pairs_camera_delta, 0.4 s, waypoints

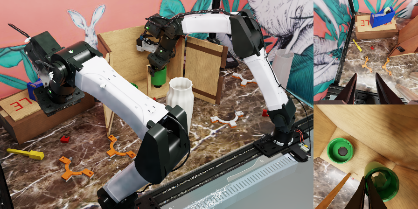R -11 -137 1294, -34 57 75, 55 -53 64, 8. L -261 2 840, -39 33 86, 76 -40 50, 43. Camera 797, 0 -78 -62

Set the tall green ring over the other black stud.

R: position x=+0 y=+10 z=+5 rotation rx=-0.2 ry=-0.2 rz=+0.2 grip=-8 | L: position x=+0 y=+0 z=+0 grip=-1
